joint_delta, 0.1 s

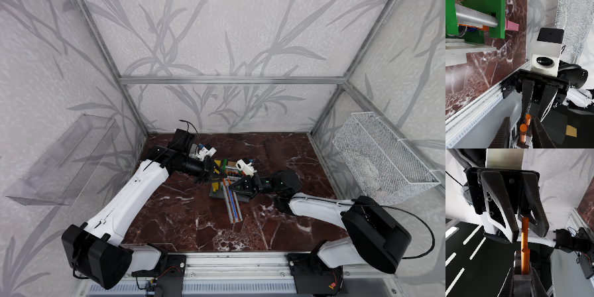R joints 37 89 36 72 -62 101, 197 25 284, -17 97 15, 8 17 -98, 16. L joints -21 82 79 -59 56 -35, 239 60 291, -6 -87 -50, 0 -50 87, 23. Camera -51 61 800, 64 -1 -77, -1 -100 0

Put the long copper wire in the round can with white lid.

R500500500500500500484 L499503511489496501490
